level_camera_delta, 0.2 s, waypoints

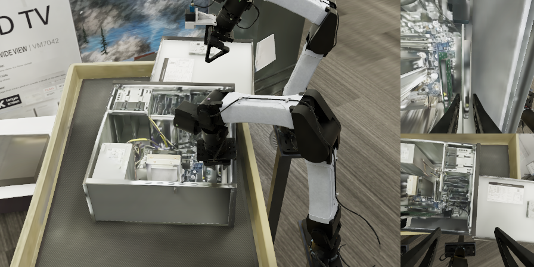R 25 694 1124, -46 89 -1, -3 -1 100, 95. L 53 882 829, 12 97 20, 99 -11 -4, 23. Camera 1012, 0 68 74, 100 0 0

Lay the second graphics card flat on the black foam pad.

L498512500499501502499
